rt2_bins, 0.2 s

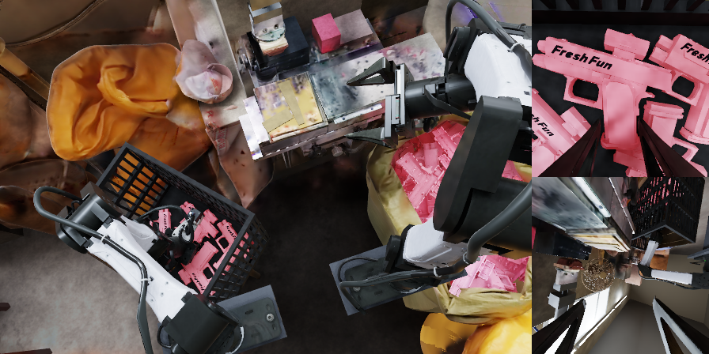R 264 -170 112, 39 81 -44, -92 36 -15, 86. L 273 284 -411, 21 -21 -95, -75 -66 -2, 48. Camera -10 0 694, 34 1 -94, -30 -94 -12

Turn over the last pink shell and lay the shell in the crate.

0 128 128 128 128 128 128 16 129 128 128 128 128 128 165
